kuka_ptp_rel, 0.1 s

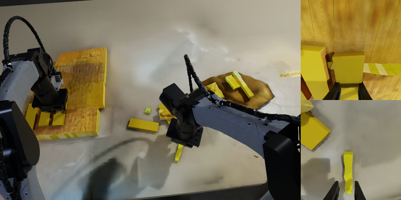R joints 27 100 64 -54 0 54, 267 -111 37, 0 0 -100, -45 -89 0, 26. L joints 6 127 107 -70 0 8, 425 297 55, -1 1 -100, -4 -100 -1, 29. Camera 23 22 707, 53 -6 -84, -12 -99 0

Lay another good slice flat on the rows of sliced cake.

R: GRIP(26.6)
L: GRIP(28.1)
